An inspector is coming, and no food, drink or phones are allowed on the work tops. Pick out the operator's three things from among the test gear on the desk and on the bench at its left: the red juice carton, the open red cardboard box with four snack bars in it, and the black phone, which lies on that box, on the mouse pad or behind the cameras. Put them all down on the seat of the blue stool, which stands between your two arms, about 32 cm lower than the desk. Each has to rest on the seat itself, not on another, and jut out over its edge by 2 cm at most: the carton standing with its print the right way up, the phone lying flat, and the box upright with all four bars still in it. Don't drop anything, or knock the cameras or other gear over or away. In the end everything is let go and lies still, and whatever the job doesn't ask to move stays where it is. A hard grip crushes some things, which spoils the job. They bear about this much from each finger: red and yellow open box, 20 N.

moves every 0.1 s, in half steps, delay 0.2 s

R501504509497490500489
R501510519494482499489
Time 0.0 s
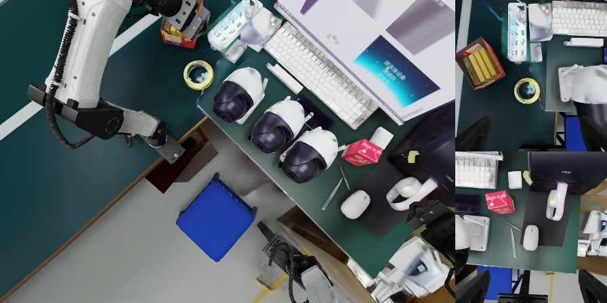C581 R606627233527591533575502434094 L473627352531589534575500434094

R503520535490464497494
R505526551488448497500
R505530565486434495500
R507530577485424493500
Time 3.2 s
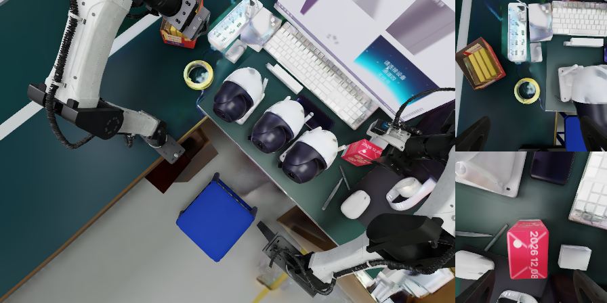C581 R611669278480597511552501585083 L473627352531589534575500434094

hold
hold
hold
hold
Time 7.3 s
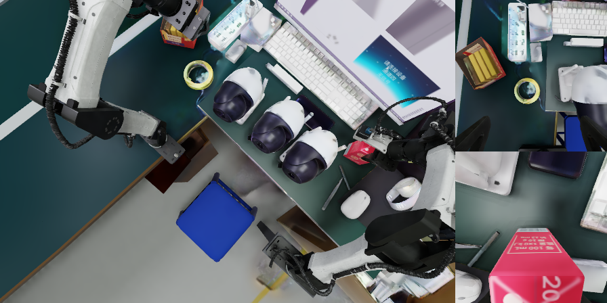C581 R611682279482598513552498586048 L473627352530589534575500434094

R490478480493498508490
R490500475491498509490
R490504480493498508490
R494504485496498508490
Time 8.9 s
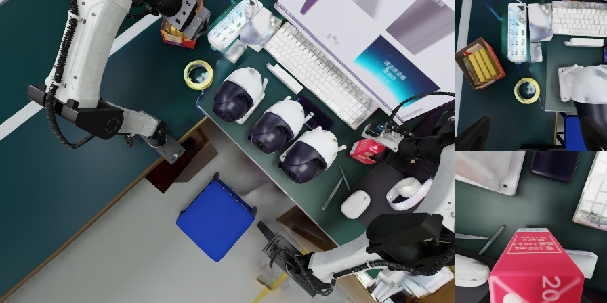C581 R611675278480597511551500586048 L473627352530589534575500434094

R491492484498498501490
R482484469498496501490
R462470438497490502490
R450446415500486500490
R436424395505482496490
R424416382506478495490
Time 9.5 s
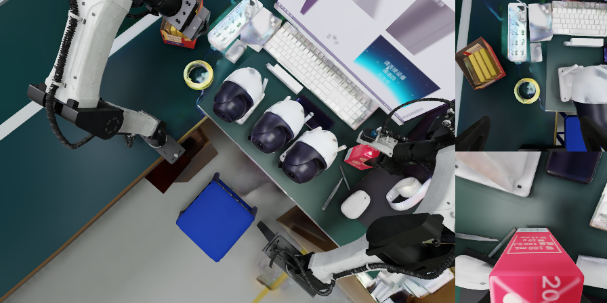C581 R607677273475597506548507587048 L473627352530589534575500434094

R407430375504474495490
R397448375498472494490
R384464382495470494490
R379474388494468492490
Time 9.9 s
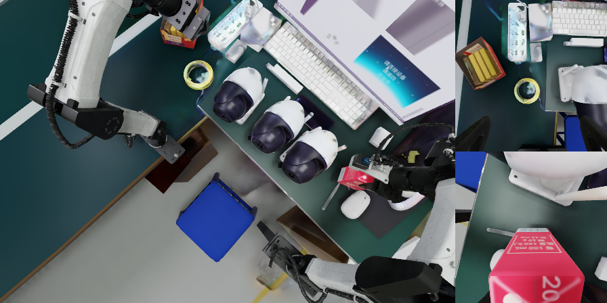C581 R594666255475597506540504592048 L473627352530589534575500434094

R365484403493466490490
R360492414493466490490
R357504433496470491490
R356512449497476492490
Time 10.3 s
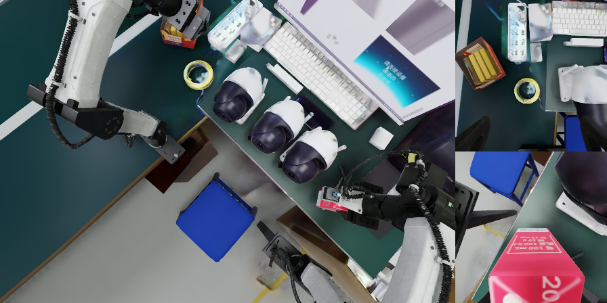C581 R573662240476597502523503597048 L473627352530589534575500434094

R364522466498482494490
R369528484501486494490
R374542497506492495490
R370550508513494498490
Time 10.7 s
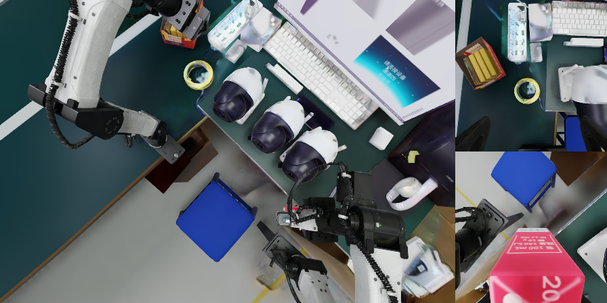C581 R548664230478597494499506600048 L473627352530589534575500434094

R367562508516494498490
R364566507518494501490
R363578506517494503490
R365590505515494504490
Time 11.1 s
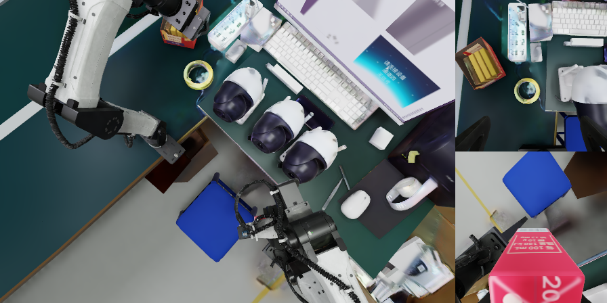C581 R527672224482598488482508598048 L473627352530589534575500434094

R365598505516492505490
R364602503519490509490
R361604500521488512490
R360608498521486515490
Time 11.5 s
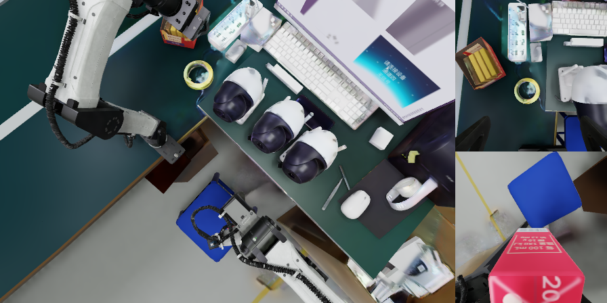C581 R508687217487598484469512594048 L473627352530589534575500434094

R360612495519484519490
R362614494517482520490
R361616492516480523490
R354614493517478527490
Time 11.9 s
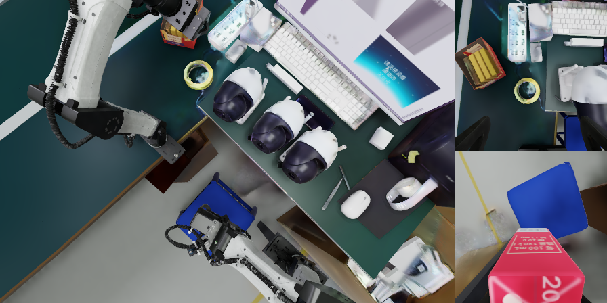C581 R493706211492598482457513589048 L473627352530589534575500434094

R352616497517476530490
R356620493515474531490
R375622495514472529490
R392620494511470529490
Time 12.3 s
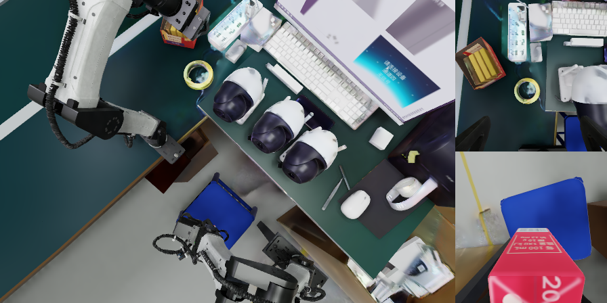C581 R479727205494598481445513582048 L473627352530589534575500434094

R414604501509472526490
R428590503508474524490
R441566504508478524490
R451552504506480522490
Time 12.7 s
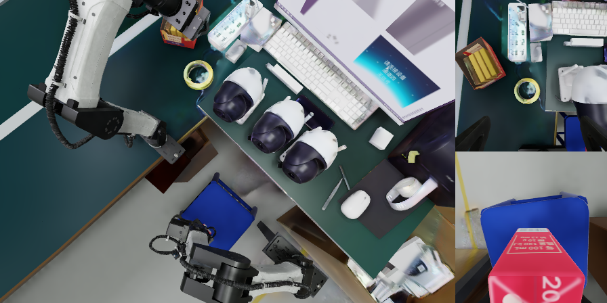C581 R470748203493598481434510575048 L473627352530589534575500434094

R457530502505486521490
R460514502506490518490
R461504504505494516490
R462502503505494516490
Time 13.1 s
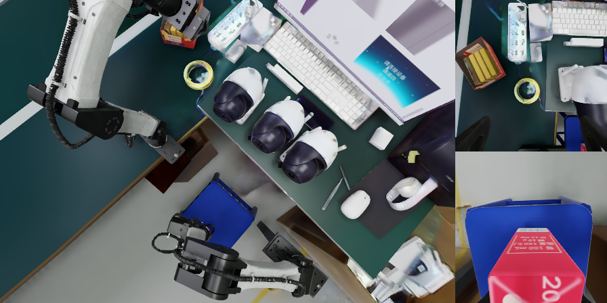C581 R468756204491598481428507569048 L473627352530589534575500434094

R465502503505496514490
R468502501505496514490
R471502501504498512490
R478504501503498508490
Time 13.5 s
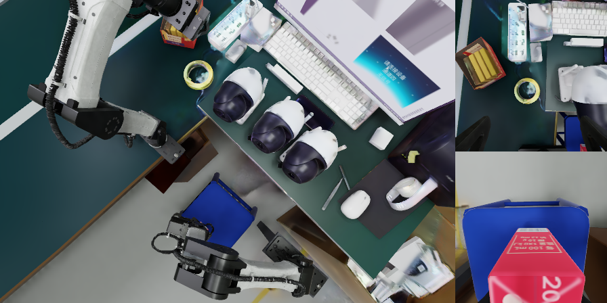C581 R466756204490598481427505568048 L473627352530589534575500434094

R488502504
R495502504
hold
hold
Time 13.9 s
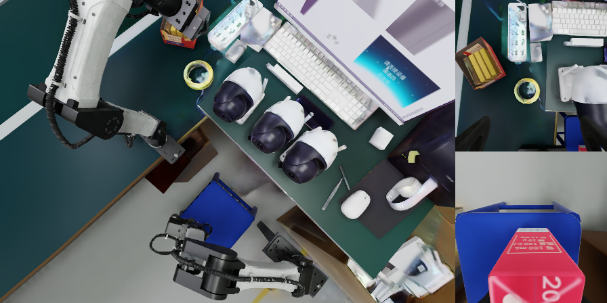C581 R463756204486597482426502567048 L473627352530589534575500434094

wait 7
R503506500
R503512500
R503514500
R498516501
R492516503
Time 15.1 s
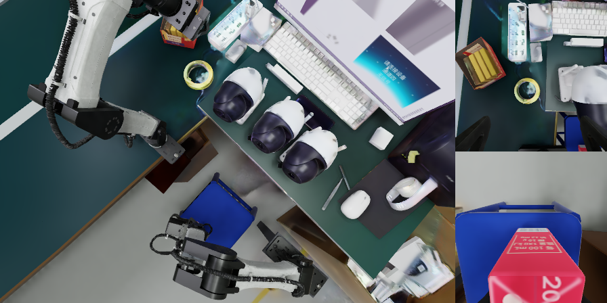C581 R464757204487597482426502567048 L473627352530589534575500434094

R486512505
R486514505
R488514504
R489512505
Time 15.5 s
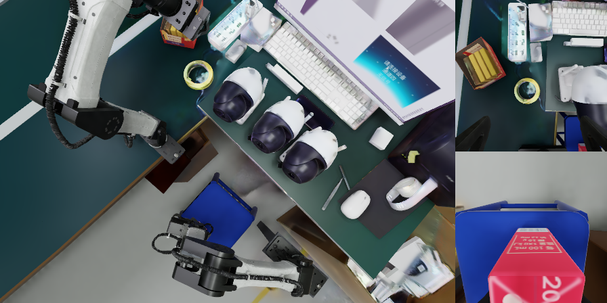C581 R465760203488598482426503567048 L473627352530589534575500434094

R491514504
R491514504
R488512504
R491510504
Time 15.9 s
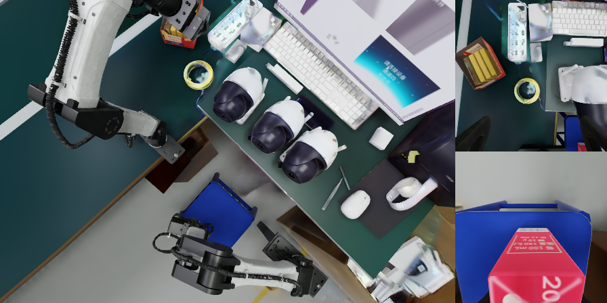C581 R465762203488598482426503567048 L473627352530589534575500434094

R491510504
R489512505
R488514504
R491514504
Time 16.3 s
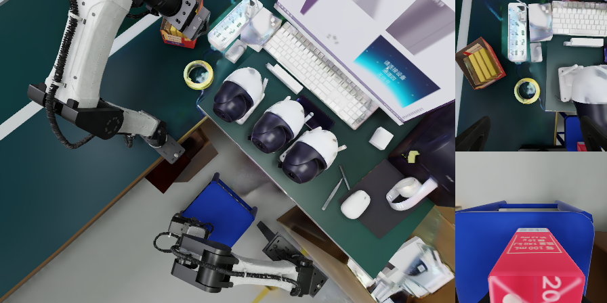C581 R465764203488598482426503567048 L473627352530589534575500434094

R500500500500500500490
hold
R500498500
hold
R500500500500500500524
R500498500500500500524
R500498500500500500516
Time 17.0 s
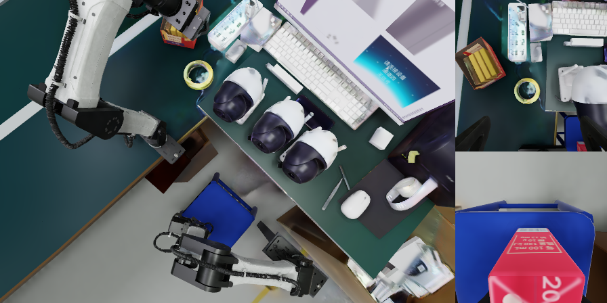C581 R465764203488598482426503567051 L473627352530589534575500434094

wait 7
R502478503
R505456506
R509414513
R505374521
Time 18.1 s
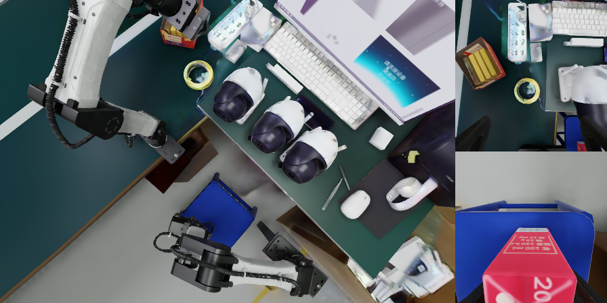C581 R465764203488598482426503567071 L473627352530589534575500434094

R514344529502514499500
R529336536501526494500
R558344542499536488500
R579354547500542483500
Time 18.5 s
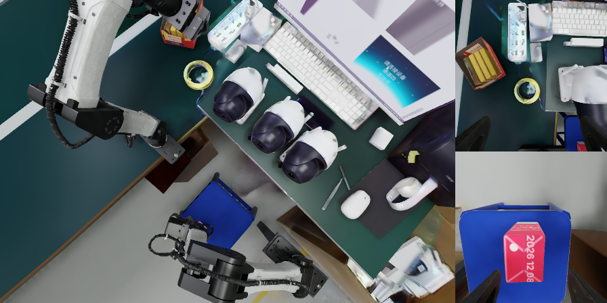C581 R463745206482597484427498568071 L473627352530589534575500434094

R596364554500546480500
R606370557499548478500
R612374559499546481500
R618380560499546481500
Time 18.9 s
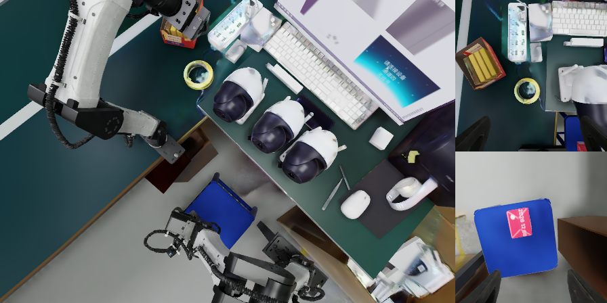C581 R469720214477597488440496580071 L473627352530589534575500434094

R624384558499544481500
R626388554499544481500
R628390553498542484500
R624388555498542487500
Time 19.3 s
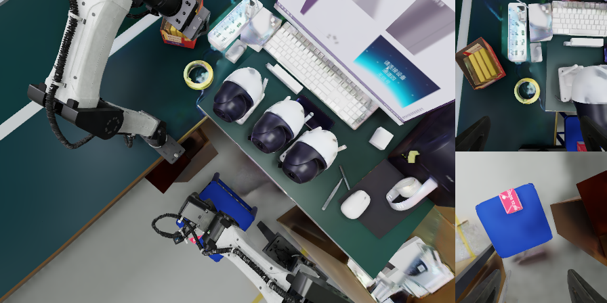C581 R482699226475597496459493591071 L473627352530589534575500434094

R618382560500540490500
R615380560502538493500
R617384556502534493500
R620388553501532494500
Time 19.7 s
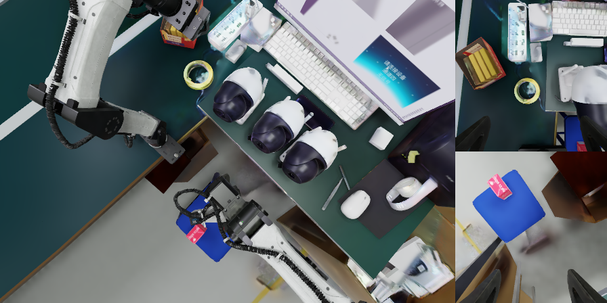C581 R498681238475597503482492598071 L473627352530589534575500434094

R620392553499532496500
R619394552499530498500
R616400551500530503500
R612406552499528506500
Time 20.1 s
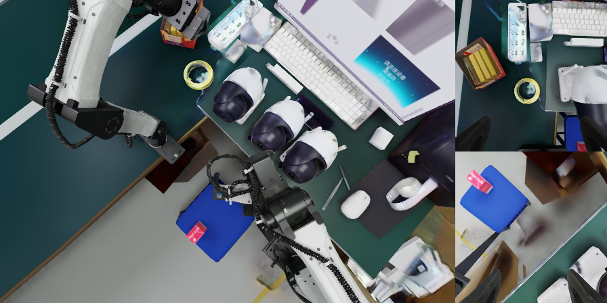C581 R515663252476596514503486599071 L473627352530589534575500434094

R608422557495526506500
R605434562491524509500
R607448568493524510500
R608454570495524514500
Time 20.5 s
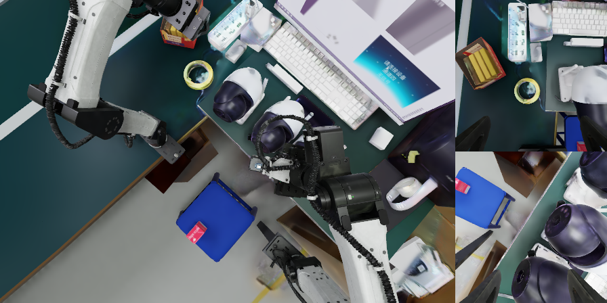C581 R535647266477594525523480595071 L473627352530589534575500434094

R607468573496524515500
R608478577495522516500
R606500581495522516500
R607514583496522518500
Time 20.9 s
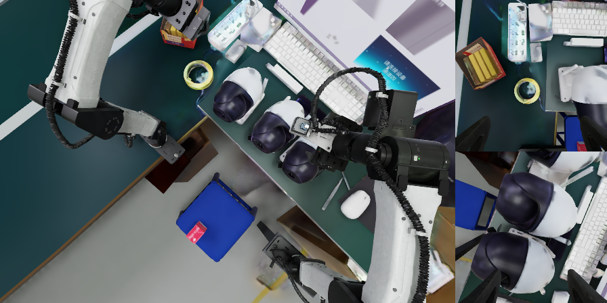C581 R555639282477592532539479589071 L473627352530589534575500434094

R601540577493520518500
R597558575493520518500
R579588568489518518500
R568612562486518518500
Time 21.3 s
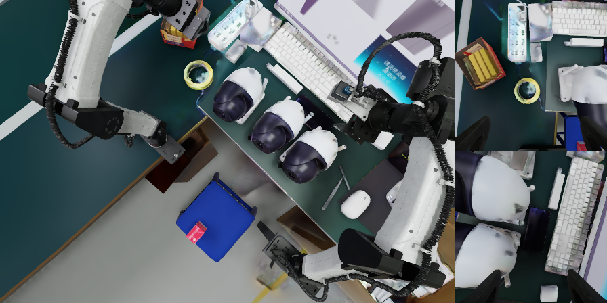C581 R574641298477590536552480583071 L473627352530589534575500434094

R543632555485518516500
R526640556485518513500
R505638551488518511500
R491638549490518507500
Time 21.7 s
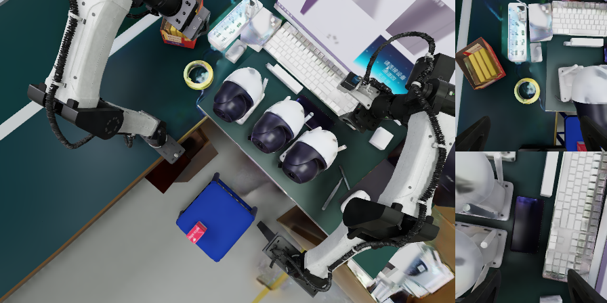C581 R584660307473592530559491580071 L473627352530589534575500434094

R481628541494520505500
R469614542496518501500
R469592540500518497500
R475580538501518494500
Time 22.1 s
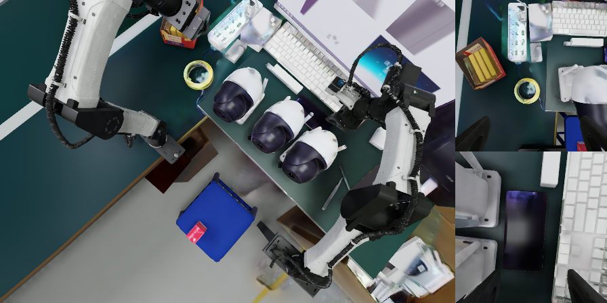C581 R583680311471592526565499576071 L473627352530589534575500434094

R484564529502516493500
R492548526502516493500
R500534520502512496500
R505520514502510496500
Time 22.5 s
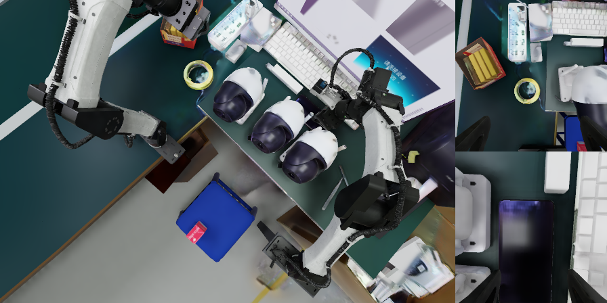C581 R577690315474593527568498573071 L473627352530589534575500434094

R506516508500508497500
R505518504498508497500
R506516501496506498500
R503514500497506500500
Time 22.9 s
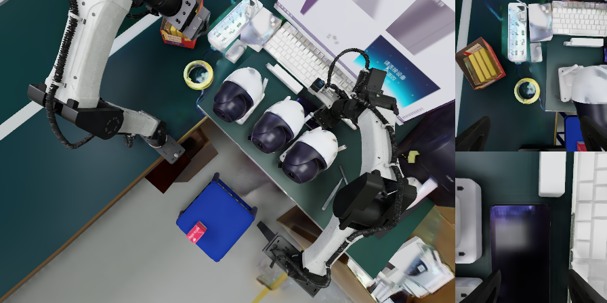C581 R577692316475592529570496572071 L473627352530589534575500434094

R502514499
R500512500
R499510498
R499510498
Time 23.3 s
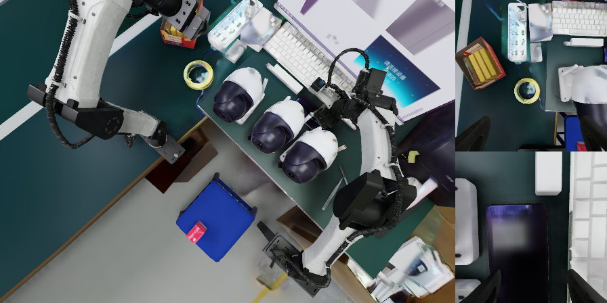C581 R577692317477593530571495570071 L473627352530589534575500434094

R499508498
R499506498
hold
hold
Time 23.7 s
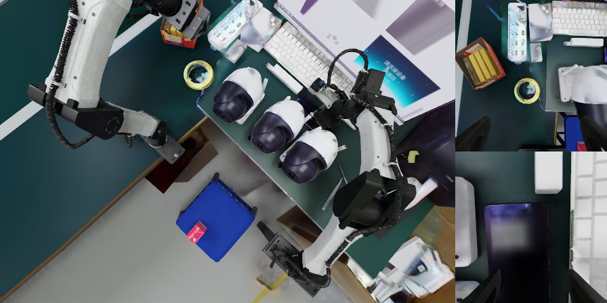C581 R577693317477593529572496570071 L473627352530589534575500434094

hold
hold
R489506498496498501523
R476514498493494500523
R472520496491494501512
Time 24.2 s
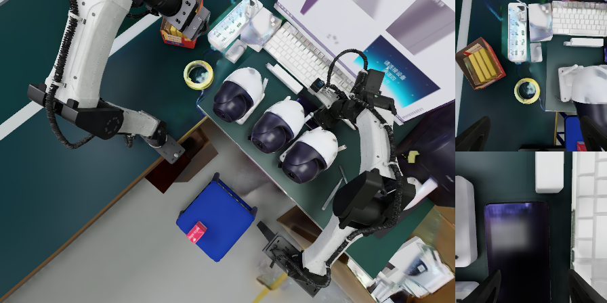C581 R577694317477593529572496570076 L473627352530589534575500434094

R475516496491496501500
R489502498
R500492500
R504488499
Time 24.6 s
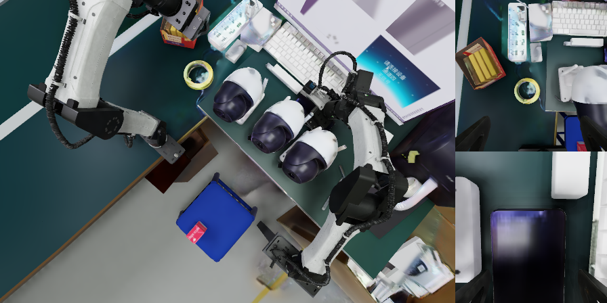C581 R573698316475594525569499572093 L473627352530589534575500434094

R504488499
R504488499
R503490498
R502494496
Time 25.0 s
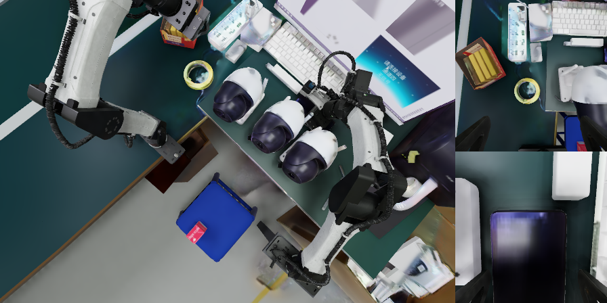C581 R573698317475594525570499572093 L473627352530589534575500434094

R501500494
R499500496
hold
hold
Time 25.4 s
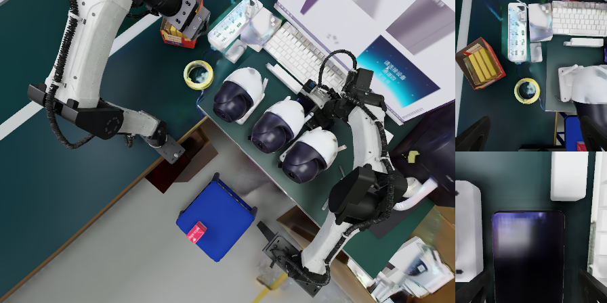C581 R573697317475594524570500572093 L473627352530589534575500434094

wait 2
R501504502
R501510502
R501516502498500501500
R500520500
R498524501496498501500
R498524501
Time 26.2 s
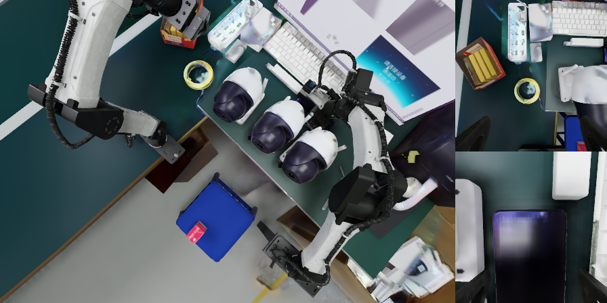C581 R573698316475594524570500572093 L473627352530589534575500434094

R500522503
R500520500498500501500
R500500500
hold
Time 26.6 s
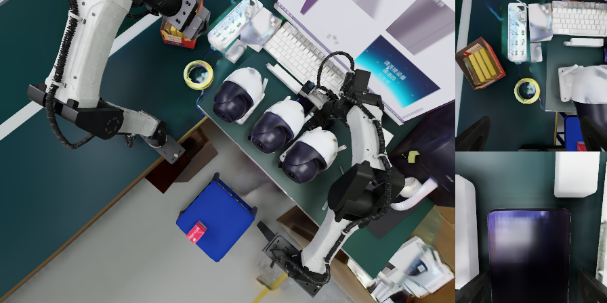C581 R573700316475594522570502572093 L473627352530589534575500434094

hold
R498502497
R498504497
R499504498
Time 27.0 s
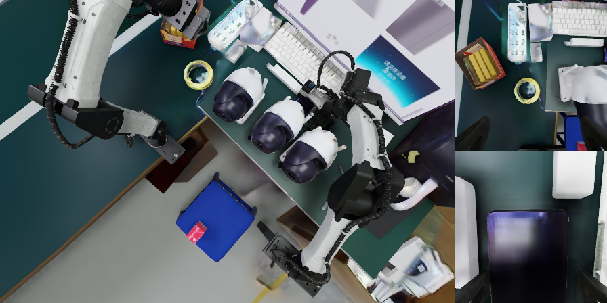C581 R573700317475594522570502572093 L473627352530589534575500434094

R499504498
R498506497
R496506495
R496508495
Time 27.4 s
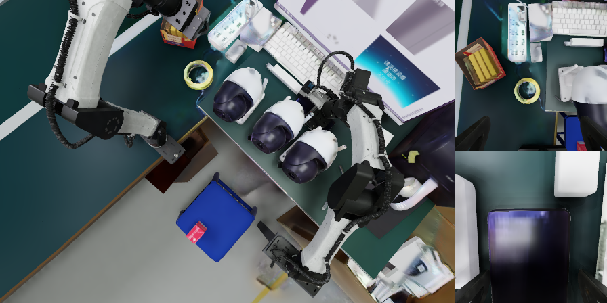C581 R573700316475594522570502572093 L473627352530589534575500434094

R496512495
R498512494
R498512494
R498512494
R496512495
R498512494
R498512494
R500500500
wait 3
R500500500500500500474
R500500500500500500474
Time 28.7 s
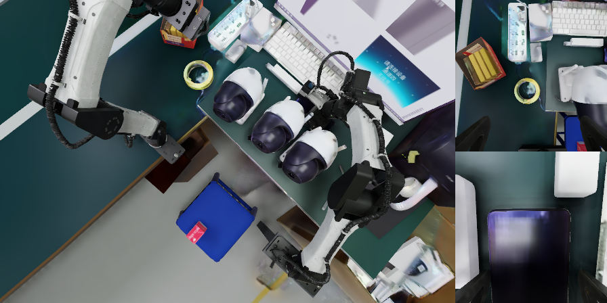C581 R573700316475594522570502572093 L473627352530589534575500434094

R501500502502500499486
R501500502502500499488
R501500502502500499488
R501500502502500499488
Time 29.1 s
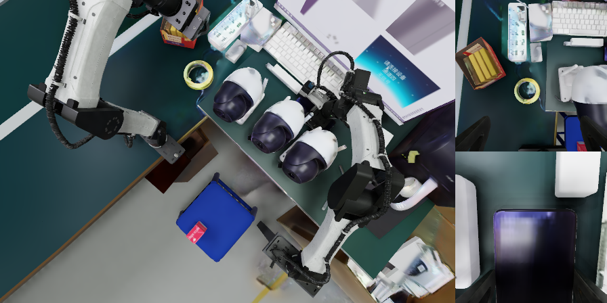C581 R572700316474594522570502572080 L473627352530589534575500434094

R504488502
R507476502
R513456501
R518436501
R524428502504500499490
R527432500507500500490
R521454492
R511464492
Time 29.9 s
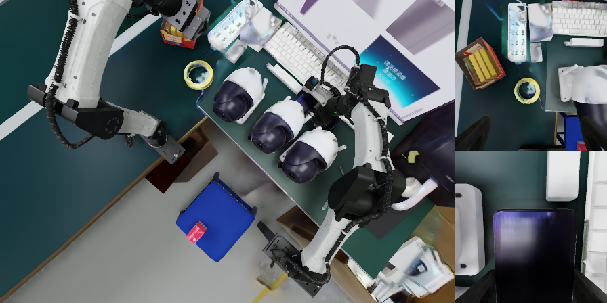C581 R574694317475594522570502571080 L473627352530589534575500434094

R504462499504496499490
R502462503507496500490
R504462505507496500490
R502464506509496499490
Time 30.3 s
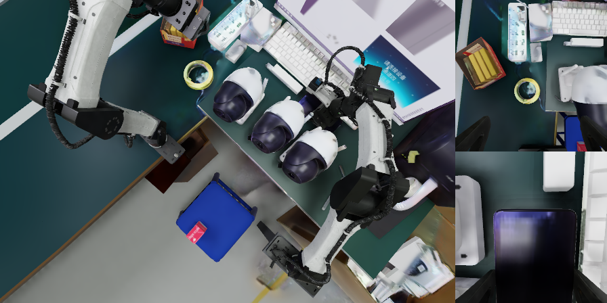C581 R576694316475595521571504570080 L473627352530589534575500434094

R502464506509496499490
R504468505507498500490
R502468506507498500490
R502470506507500500490
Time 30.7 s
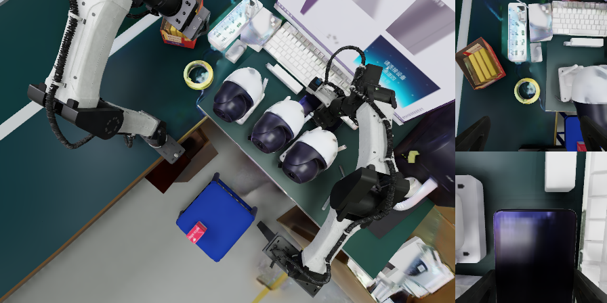C581 R576693315475595520570503571080 L473627352530589534575500434094

R501476504
R500482503
R498490501
hold
